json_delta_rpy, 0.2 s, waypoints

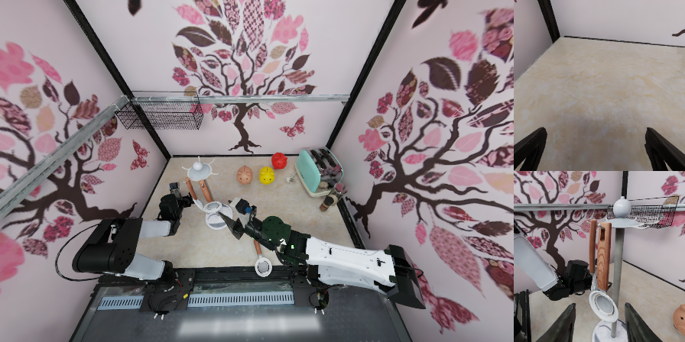R 169 36 327, 56 83 1, 83 -56 -1, 48. L 387 335 84, 91 17 -37, 18 -98 -2, 95. Camera -58 -59 799, 64 -2 -77, -2 -100 0

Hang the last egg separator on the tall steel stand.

{"right": {"position": {"x": -13.3, "y": -25.2, "z": -50.4}, "rotation": {"roll": -5.4, "pitch": 7.3, "yaw": -1.3}}, "left": {"position": {"x": 0.0, "y": 0.2, "z": 0.0}}}
